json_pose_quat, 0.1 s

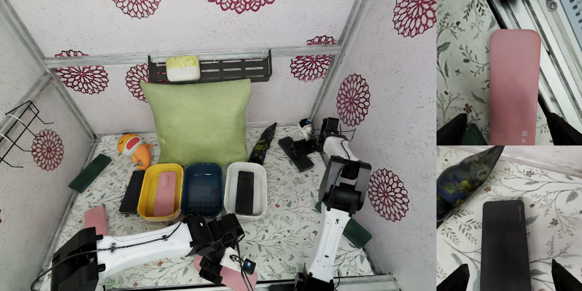R 560 -454 67, 61 21 -76, 30 -95 -2, 85. L 97 -71 77, -12 -27 -95, -87 49 -2, 86. Camera -60 -60 832, 65 -2 -76, -6 -100 -3
{"right": {"position": [0.560, -0.454, 0.067], "rotation": [0.062, -0.929, -0.141, -0.338], "gripper": 0.085}, "left": {"position": [0.097, -0.071, 0.077], "rotation": [0.123, 0.500, -0.853, 0.087], "gripper": 0.086}}

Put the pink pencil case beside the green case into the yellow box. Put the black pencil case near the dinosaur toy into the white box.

{"right": {"position": [0.561, -0.453, 0.069], "rotation": [0.061, -0.928, -0.142, -0.338], "gripper": 0.086}, "left": {"position": [0.092, -0.065, 0.066], "rotation": [0.128, 0.496, -0.856, 0.067]}}
